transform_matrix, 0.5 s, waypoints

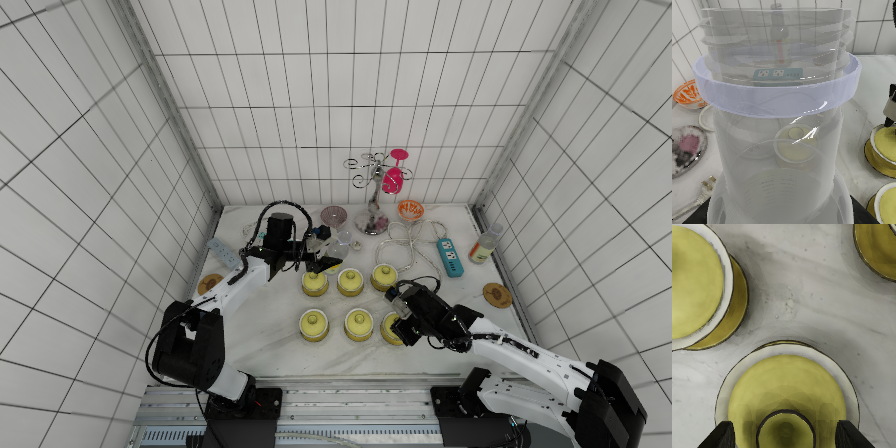R 189 -133 89, 34 31 -89, 67 -74 -1, 54. L 344 52 240, 21 -91 -35, -98 -18 -11, 62. Camera -98 47 896, 64 1 -77, -1 -100 -1
right matrix: 0.664 0.667 0.338 0.189 0.590 -0.745 0.312 -0.133 0.459 -0.008 -0.888 0.089; gripper: 0.054
left matrix: -0.034 -0.977 0.209 0.344 -0.363 -0.183 -0.914 0.052 0.931 -0.107 -0.349 0.240; gripper: 0.062

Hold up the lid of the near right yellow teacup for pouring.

right matrix: 0.656 0.669 0.349 0.191 0.590 -0.743 0.316 -0.133 0.471 -0.001 -0.882 0.091
left gripper: 0.059
